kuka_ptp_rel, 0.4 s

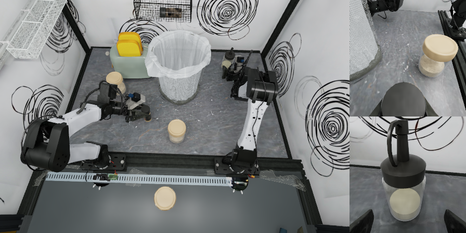R joints -9 135 63 61 -17 -3, 570 -339 53, 97 15 -20, 15 -99 -1, 92. L joints -12 68 27 -11 58 47, 211 115 131, 14 -89 -42, -99 -17 2, 39. Camera -199 -24 863, 47 1 -88, 3 -100 1

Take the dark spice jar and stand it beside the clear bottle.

R: PTP_REL {A1 -1.55, A2 -19.62, A3 -17.58, A4 -5.10, A5 -12.69, A6 -4.17}
R: GRIP(92.8)
L: PTP_REL {A1 -16.82, A2 3.51, A3 15.70, A4 -2.08, A5 -8.42, A6 -13.16}
L: GRIP(28.2)
